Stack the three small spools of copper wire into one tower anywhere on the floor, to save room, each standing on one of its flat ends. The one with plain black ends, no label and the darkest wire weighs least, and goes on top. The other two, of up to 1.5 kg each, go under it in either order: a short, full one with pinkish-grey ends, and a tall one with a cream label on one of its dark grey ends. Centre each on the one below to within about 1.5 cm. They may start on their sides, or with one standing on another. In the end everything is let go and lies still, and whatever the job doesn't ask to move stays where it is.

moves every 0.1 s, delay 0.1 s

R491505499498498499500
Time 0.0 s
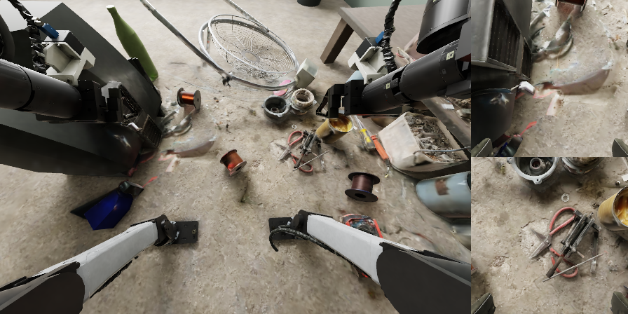C566 R564567307500590544600500501093 L427561303499587549600500503093

R483511498495496498500
R471518496492493497500
R466523494490493497500
R465526493488493496500
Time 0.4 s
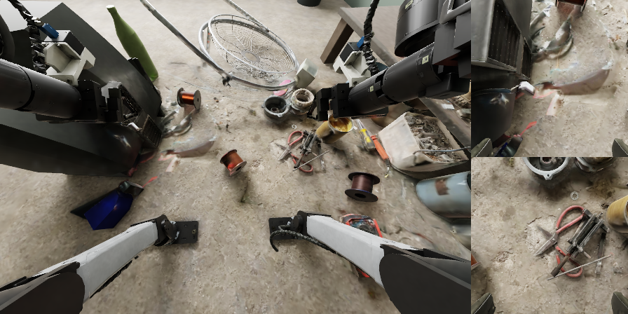C566 R558569307498591541600498509093 L427561303499587549600500503093

R466528493487494496500
R467528492487494495500
R467528490486495495500
R476522490489497496500
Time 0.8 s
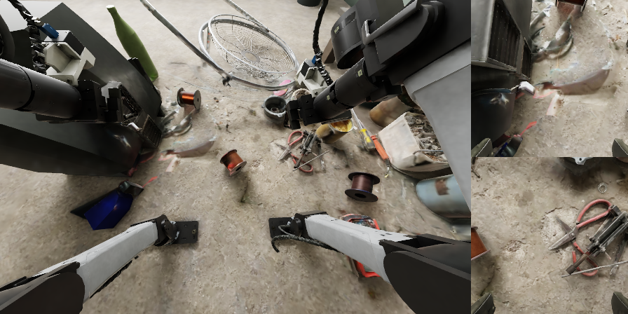C566 R545577307497595530598496521093 L427561303499587549600500503093

R476522490489497495500
R475523489488496495500
R468526489487494494500
R476522489488496495500
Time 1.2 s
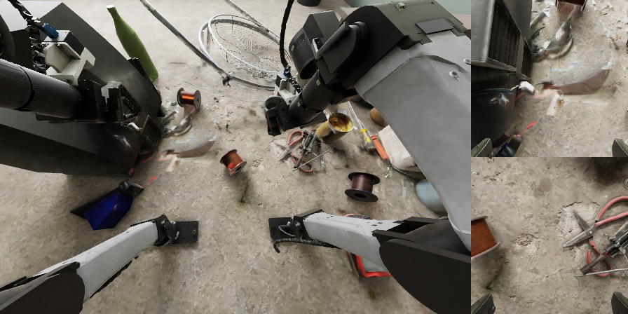C566 R535583306498598521596495529093 L427561303499587549600500503093

R477521489488496495500
R475520489488495495500
R468523489487493494500
R475517491490495495500
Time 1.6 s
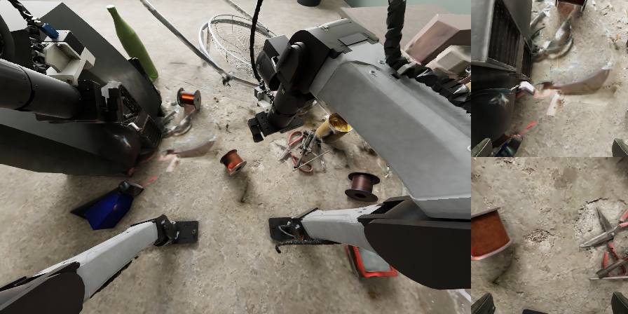C566 R525591305501599511593495537093 L427561303499587549600500503093

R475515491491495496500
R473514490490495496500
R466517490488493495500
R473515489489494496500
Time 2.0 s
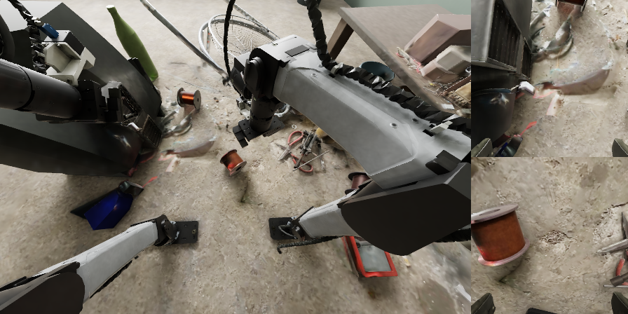C566 R515597304505600503589495545093 L427561303499587549600500503093

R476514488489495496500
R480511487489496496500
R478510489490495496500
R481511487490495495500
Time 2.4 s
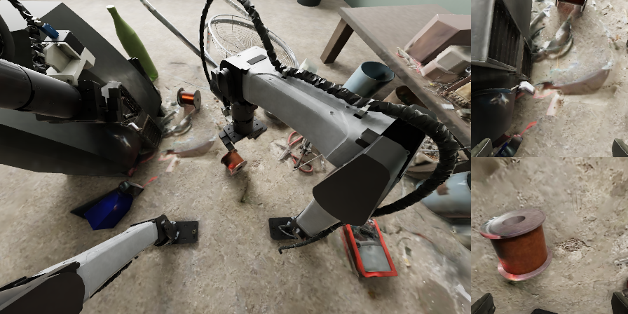C566 R505603304507600496585496552093 L427561303499587549600500503093

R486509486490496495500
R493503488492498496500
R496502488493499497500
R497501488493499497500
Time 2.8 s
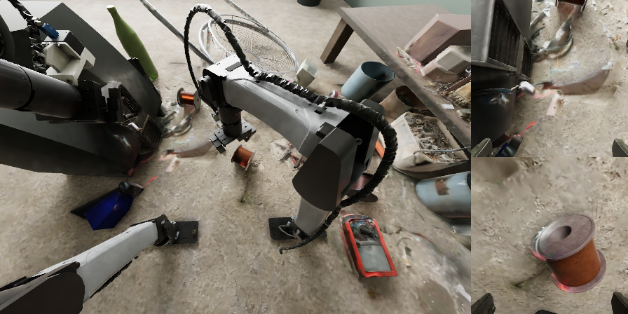C566 R499607304510599491583497556093 L427561303499587549600500503093

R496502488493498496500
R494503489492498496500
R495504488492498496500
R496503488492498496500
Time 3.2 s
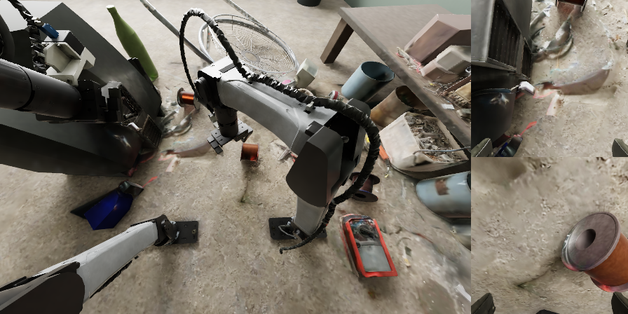C566 R497608304510599489582498557093 L427561303499587549600500503093

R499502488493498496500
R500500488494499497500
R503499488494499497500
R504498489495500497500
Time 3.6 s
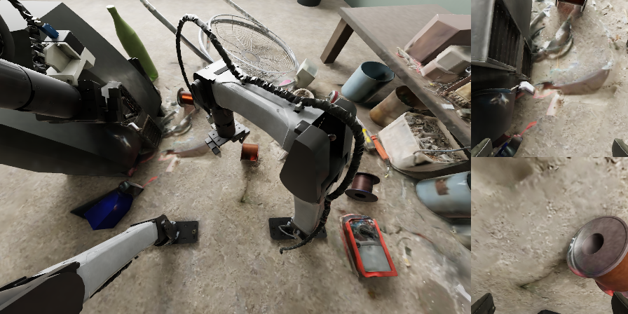C566 R495609303511599487581498558093 L427561303499587549600500503093

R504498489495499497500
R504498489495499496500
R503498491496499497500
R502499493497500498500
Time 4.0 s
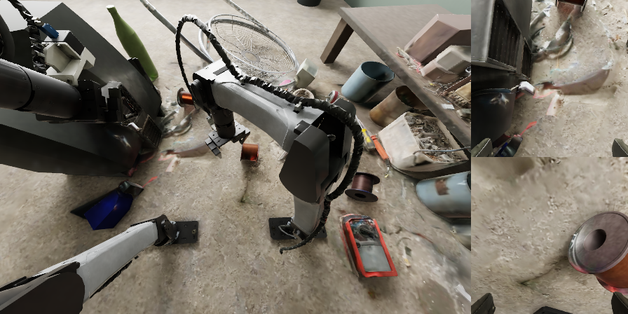C566 R496609302512598485581499559093 L427561303499587549600500503093

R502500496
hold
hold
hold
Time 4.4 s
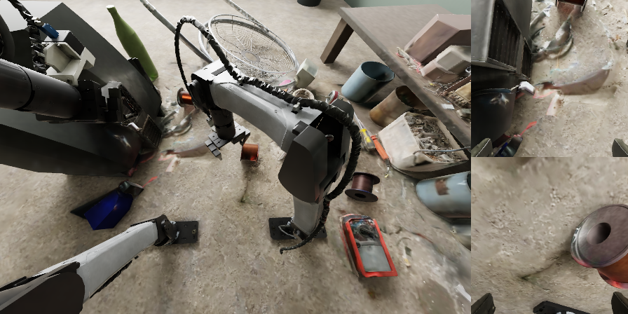C566 R496609300514598483581499559093 L427561303499587549600500503093

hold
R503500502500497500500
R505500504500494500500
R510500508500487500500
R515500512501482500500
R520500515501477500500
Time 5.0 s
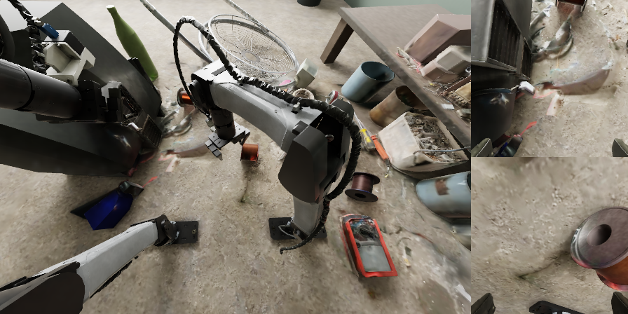C566 R496609301514598483577500564093 L427561303499587549600500503093

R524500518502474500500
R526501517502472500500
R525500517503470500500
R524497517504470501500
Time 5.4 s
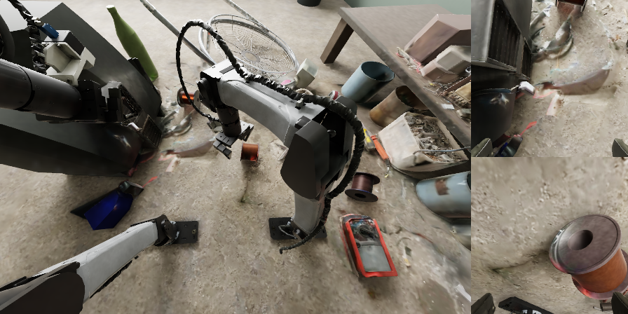C566 R502610304518597484561501579093 L427561303499587549600500503093

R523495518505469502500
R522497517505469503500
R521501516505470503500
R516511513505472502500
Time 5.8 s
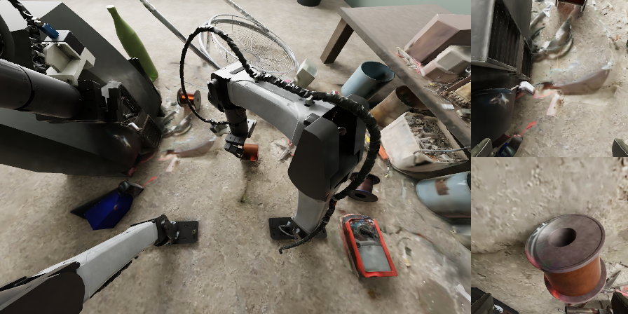C566 R509612307521597489537502593093 L427561303499587549600500503093

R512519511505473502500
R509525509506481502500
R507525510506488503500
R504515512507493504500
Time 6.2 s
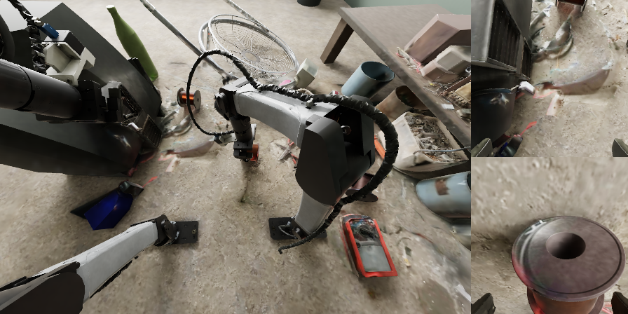C566 R513620307524597492516505599093 L427561303499587549600500503093

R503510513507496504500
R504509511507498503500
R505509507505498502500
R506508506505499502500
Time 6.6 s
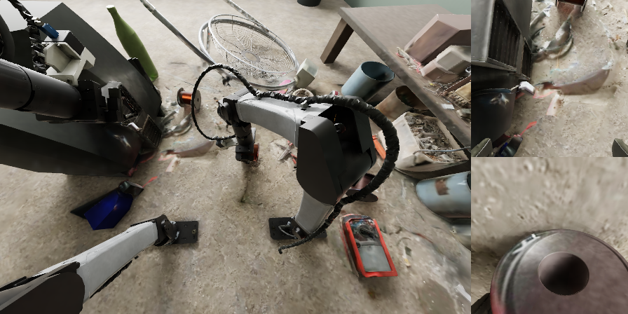C566 R514626308523597494513503599093 L427561303499587549600500503093

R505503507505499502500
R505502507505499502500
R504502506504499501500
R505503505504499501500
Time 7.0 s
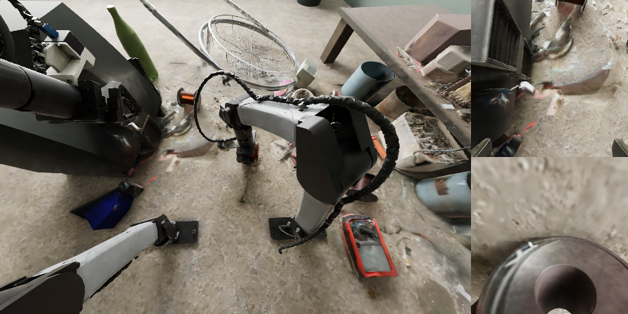C566 R515630308522597495512503599093 L427561303499587549600500503093

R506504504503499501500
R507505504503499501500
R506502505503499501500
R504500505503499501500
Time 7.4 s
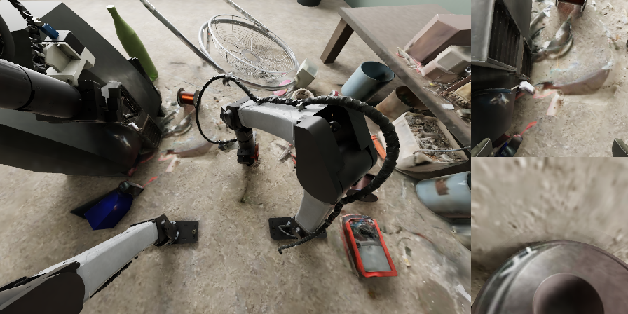C566 R515632308522597495512503599093 L427561303499587549600500503093

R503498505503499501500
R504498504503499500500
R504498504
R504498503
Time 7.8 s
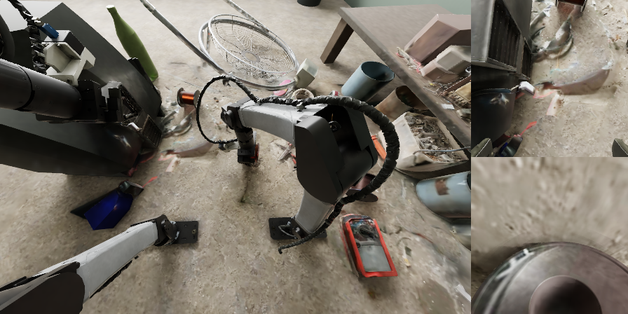C566 R516632308522597495512502599093 L427561303499587549600500503093

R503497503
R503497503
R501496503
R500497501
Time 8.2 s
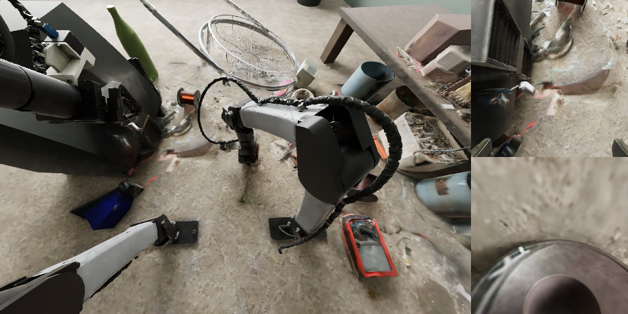C566 R516632309523597497511501599093 L427561303499587549600500503093

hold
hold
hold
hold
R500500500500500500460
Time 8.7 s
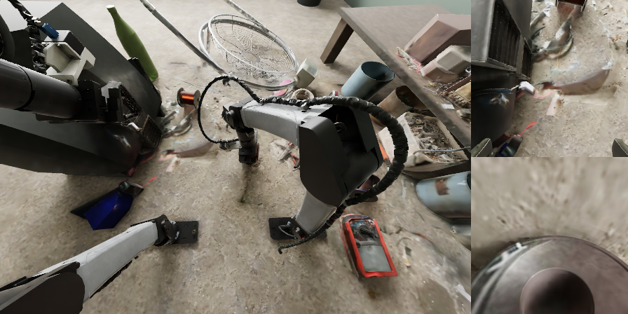C566 R517631309522597498511500599093 L427561303499587549600500503093

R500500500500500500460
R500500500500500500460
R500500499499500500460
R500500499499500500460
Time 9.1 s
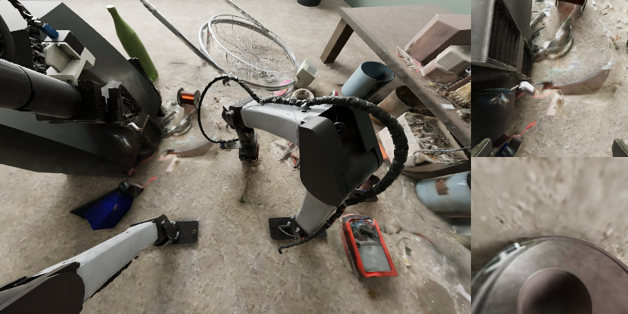C566 R517631309522597498511499599072 L427561303499587549600500503093

R500500499499500500460
R500494499
R500487499
R500473499
R500459499
R500445499
R501433502
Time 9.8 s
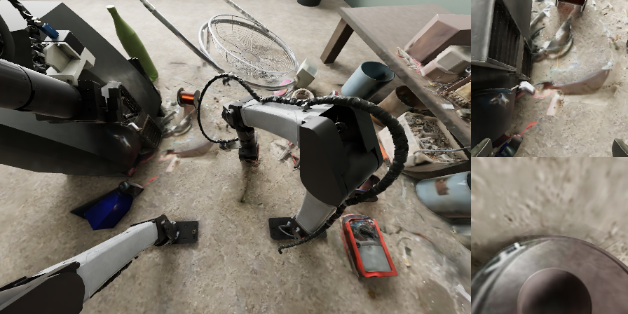C566 R516630308522598496512502599072 L427561303499587549600500503093

R502435503503500500490
R504441501
R506454497
R507461495
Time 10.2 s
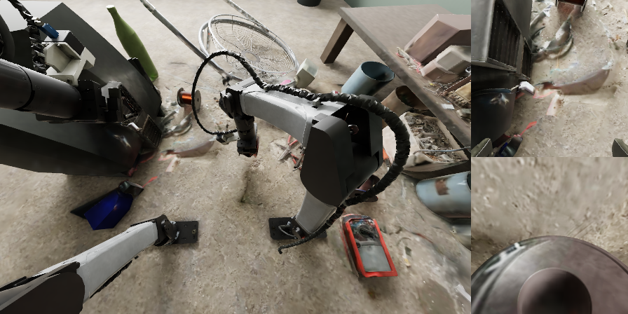C566 R515620310521598496512502599072 L427561303499587549600500503093

R507466496
R505467498504500500490
R504467500505500501490
R504467501505500501490
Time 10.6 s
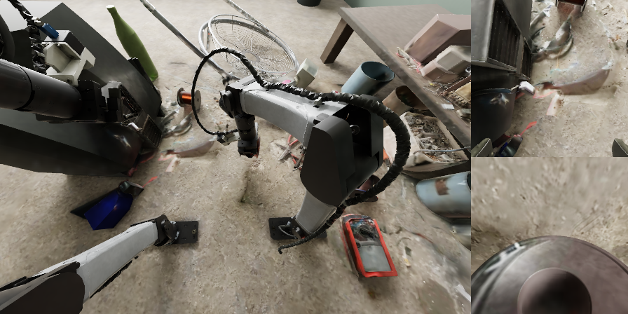C566 R516619309522597493512504599072 L427561303499587549600500503093

R504468501505500501490
R504473500504500500490
R504483499
R504495499
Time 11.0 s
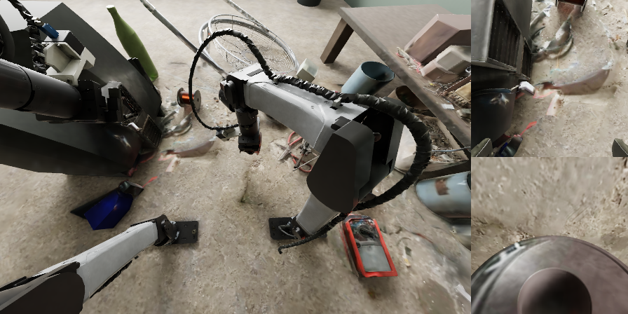C566 R515611309520598498512500599072 L427561303498587549600500503093

R503504500
R500507502
R498507504
R498507504
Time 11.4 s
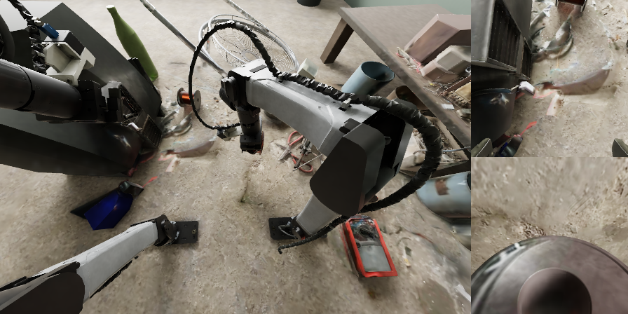C566 R517609308522598497511501599072 L427561303498587549600500503093

R498507504
R498507503
R498506503
R499506502
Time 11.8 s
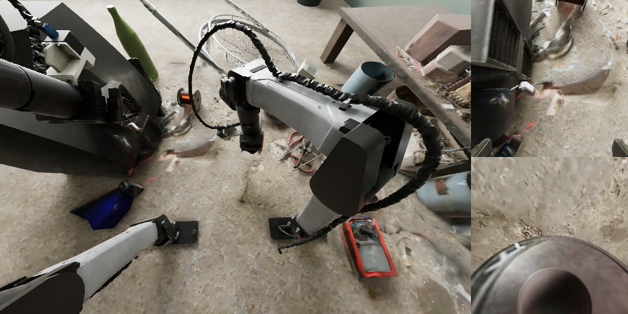C566 R516609309521598498511500599072 L427561303498587549600500503093

R500505500
R500503500
hold
R501500498
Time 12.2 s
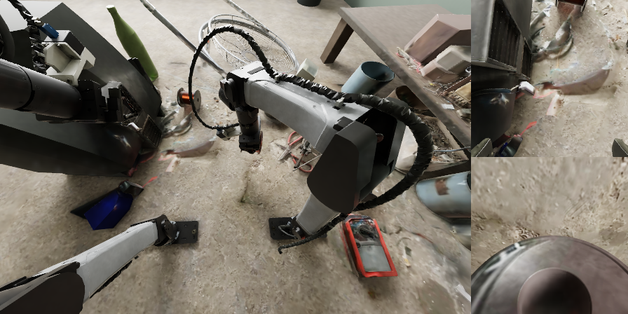C566 R516610310522598498511500599072 L427561303498587549600500503093

R501500498
R501500498
R501500498
R501500498
R501500498
R501500498
R501500498
R501499500502502500490 L504504500500503502500
R501498501505503500490 L508509500500505504500
R501496505510506500490 L512517507500510508500
R500492510515508500490 L515520514500515511500
R498486516521511502490 L513522525501518514500
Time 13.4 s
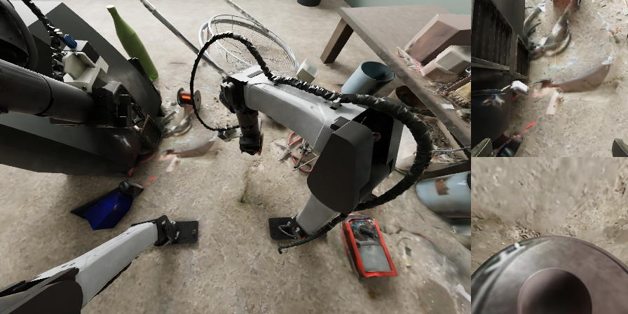C566 R517613309524597497515499599072 L430566303499588547600503497093

R496481519526512503490 L509523533502520515500
R495478522530514504490 L506523538502520516500
R496478524531515505490 L505524542502521517500
R496479527532516506490 L505522543502522517500
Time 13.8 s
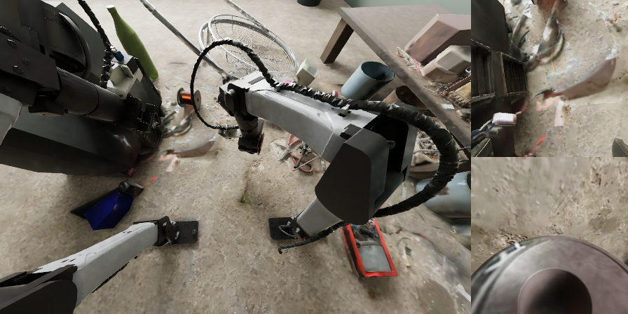C566 R518612311526596510526484595072 L435574311497588547596516477093

R495480531534516506490 L505521543502522517500
R494479534535516507490 L504521543502522517500
R492477537537517508490 L505521543502523517500
R491475540539517510490 L504522542502523517500
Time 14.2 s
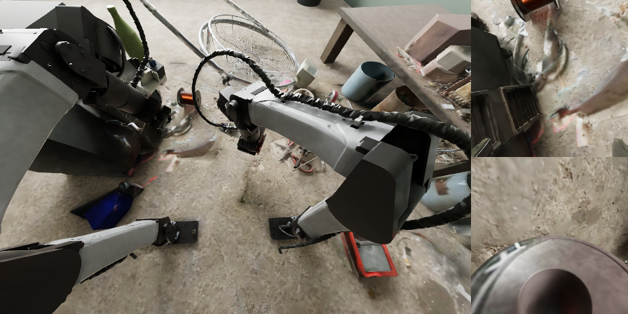C566 R519613312528593522538468587072 L437581323494588548585529457093

R492473542540518511490 L505521543501524517500
R492471543541518512490 L504521543501524517500
R491468546542518512490 L505520544501524517500
R490466547544518513490 L504515546503524517500
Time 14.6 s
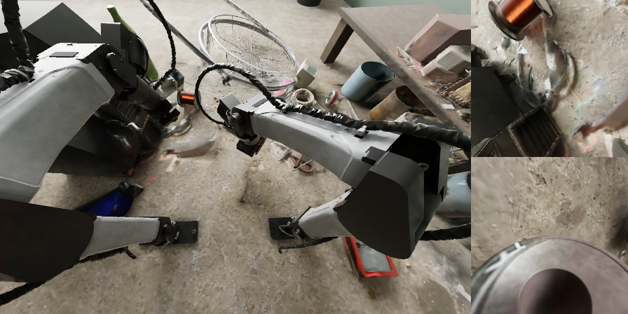C566 R520615314529589534551456574072 L438591334491588547568540438093

R489464549545519514490 L505510547504524517500
R488461550546519515490 L505509547504524516500
R488458551547520516490 L505511547503524516500
R488455552549520518490 L505513547503524516500
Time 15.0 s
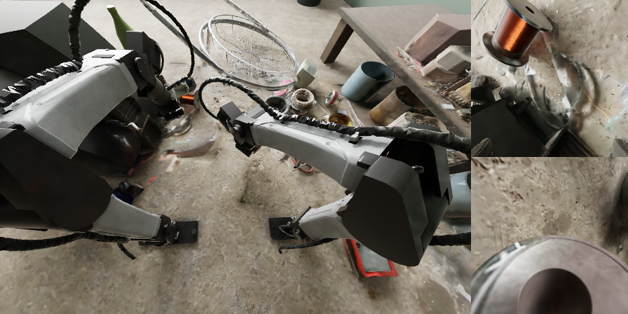C566 R520618318531584545562447557072 L439597347489587549546548425093

R489453552550521518490 L505514546502524517500
R489451552551521519490 L506514546502524517500
R489448552552522520490 L506514546502524517500
R489446549547518518490 L504508533502518512500
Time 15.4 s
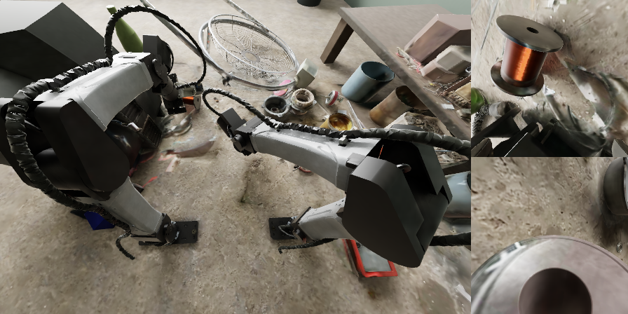C566 R520620321532577555572443538072 L440603360488585551520553418093

R489445549547518518490 L504509530501517511500
R489445549548520519490 L504509531501518512500
R490447550551522521490 L504509532501517511500
R491448549552523522490 L504512527500514510500
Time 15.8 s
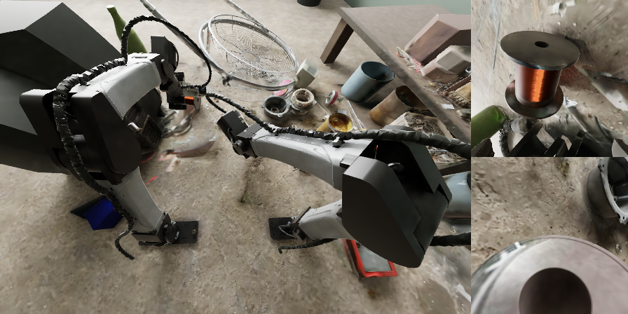C566 R520620325532570564580444521072 L441607369487583554500555416093

R491451549552524523490 L504508516500510506500
R491451547552524523490 L504503510501506504500
R492449546552524525490 L504500506501504502500
R492446545554525526490 L504499506
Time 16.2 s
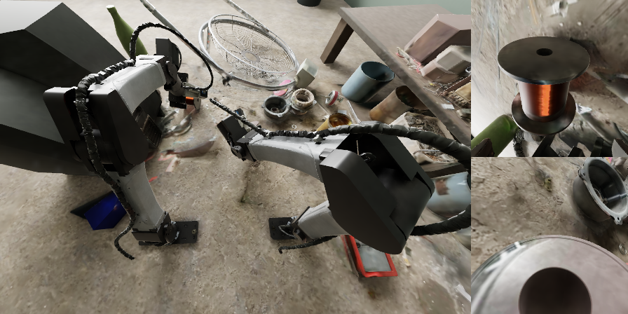C566 R519622330534561571587450501072 L441609373487583555489554416093

R493443544555525527490 L504500505
R495442542555526528490 L504500505
R496442539554525528490 L503502504
R498442536551524527490 L502503502
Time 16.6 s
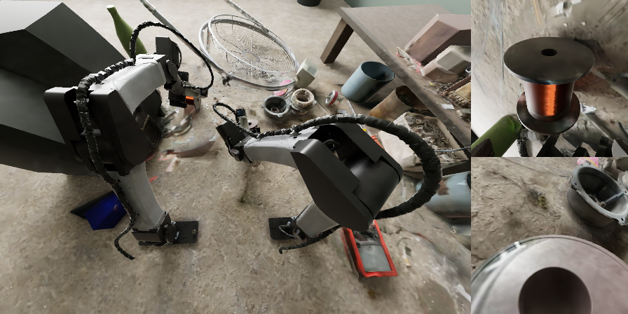C566 R518625336537551577591462482072 L441609374487582556487554417093

R499440531547522524490 L501503501
R500440529543519521490
R501440528540518519490
R502441529539517518490
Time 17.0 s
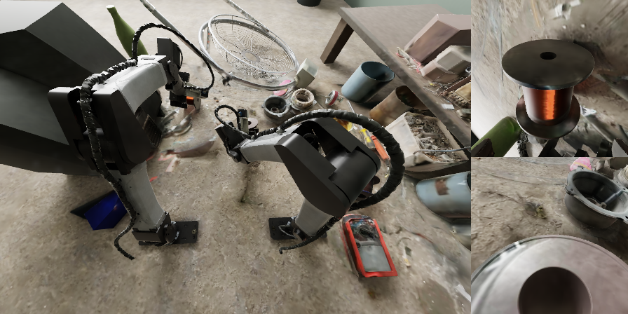C566 R517627339539545580592471472072 L442610374487582555487554417093

R501442529537516517490
R501441528537516517490
R501438527536516516490
R501435527536515516490
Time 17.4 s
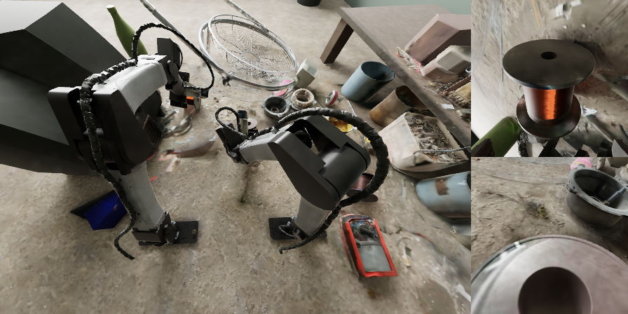C566 R517629340539544581592473471072 L442609374487582556487554417093

R500435526536515516490
R500435526536515516490
R500435526536515516490
R500436525535515516490
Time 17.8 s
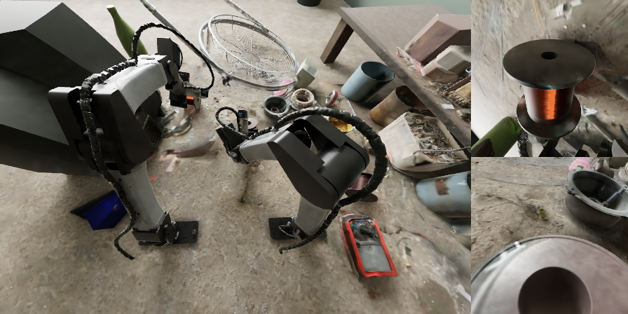C566 R517628341540543581591474469072 L442609374487582556487554417093

R500440522533513515490
R500448517530512514490
R501457513526510513490
R500464510522507512490
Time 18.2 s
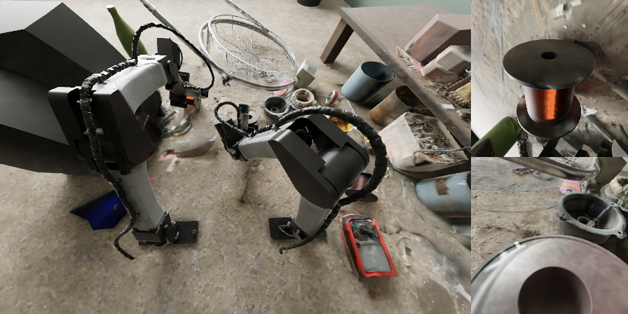C566 R517621345544534583590481461072 L442609374487582556487554417093

R497469509519505511490
R495474509516503511490
R494478508514501510490
R493482508512500510490
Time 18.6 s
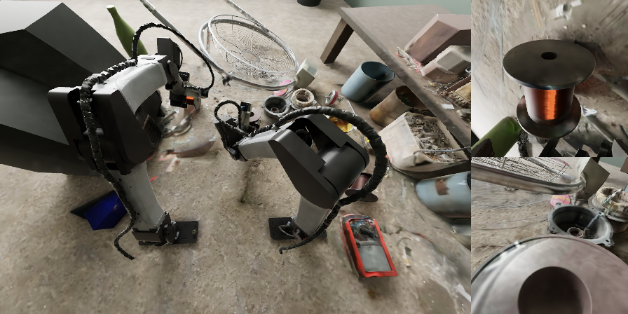C566 R519617345548527583588485454072 L442609374488582556487554417093

R493485507510499509490
R493488506508499507490
R494491504506498506490
R495493503504498505490
